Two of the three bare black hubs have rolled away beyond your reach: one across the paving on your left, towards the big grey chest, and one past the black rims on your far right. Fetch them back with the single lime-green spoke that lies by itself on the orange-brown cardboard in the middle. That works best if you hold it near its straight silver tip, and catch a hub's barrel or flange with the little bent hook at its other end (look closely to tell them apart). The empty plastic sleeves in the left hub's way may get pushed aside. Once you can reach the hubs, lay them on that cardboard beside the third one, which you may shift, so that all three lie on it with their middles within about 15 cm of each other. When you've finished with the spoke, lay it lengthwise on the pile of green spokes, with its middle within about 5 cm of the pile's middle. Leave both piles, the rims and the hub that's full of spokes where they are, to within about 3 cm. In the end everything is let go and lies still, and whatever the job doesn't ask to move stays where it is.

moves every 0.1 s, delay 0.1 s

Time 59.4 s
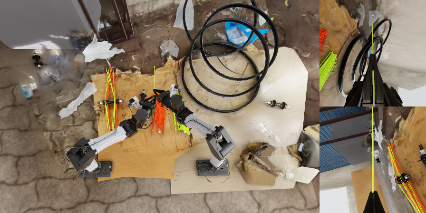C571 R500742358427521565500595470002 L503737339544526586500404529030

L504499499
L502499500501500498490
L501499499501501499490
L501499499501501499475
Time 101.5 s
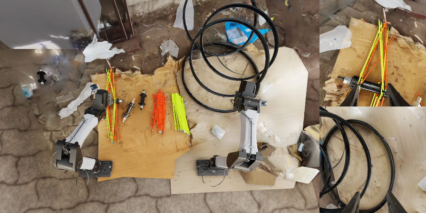C571 R625736338535586536490542410041 L416764352483571568590482540045

L432496536507511502500
L431498536507511502500
L429495536509511503500
L428497533509511504505
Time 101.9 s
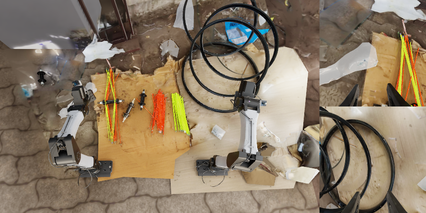C571 R625736338535586536490542410041 L388765358482570569591484539045

L427501529509510505505
L426504528508510506500
L424506526508510506500
L423507524508510507500
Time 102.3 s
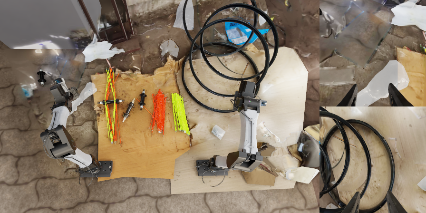C571 R625736338535586536490542410041 L361769363480568571592488538049

L422509521508509507500
L426518515505509505500
L429527509502509503500
L434528507502508503505
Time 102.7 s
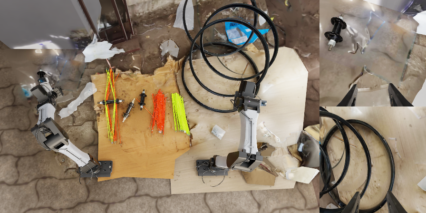C571 R625736338535586536490542410041 L333773366477565573593493536049

L438528506502508503505
L450523507503507502500
L459519509504507502500
L474515508504507501500
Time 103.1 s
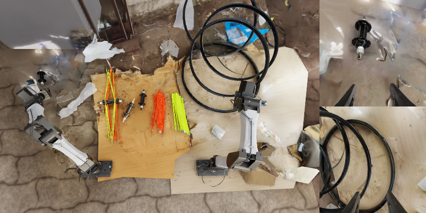C571 R625736338535586536490542410041 L312780365475564573594497535054

L484513508504506500500
L492509508503504501500
L496505509504502502500
L498505509504502502500
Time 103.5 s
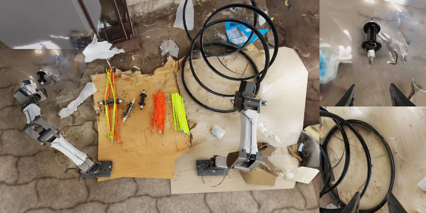C571 R625736338535586536490542410041 L308781366475563574594498533054

L498505509504502501500
L498506508503502501500
L498506508503502501500
L498506508503502501500
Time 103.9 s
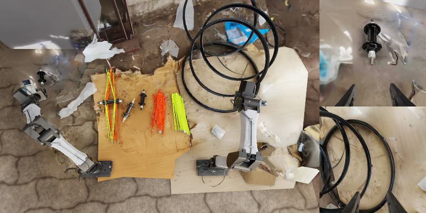C571 R625736338535586536490542410041 L307781366474562574594499533054

L498506508503502501500
L499506508503502500500
L499506508503502500500
L499506507503502500500
L499504507503502500500
L499504508503502500500
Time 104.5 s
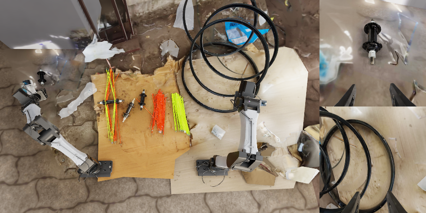C571 R625736338535586536490542410041 L307781366474562574594499533054

L499504508503502500500
L499504507503502500500
L499505507503502500500
L499505507503502500500
L499505507503502500500
L499505507503502500500
L500505507503502500500
L500504506503502500500
L501501505
L501498504
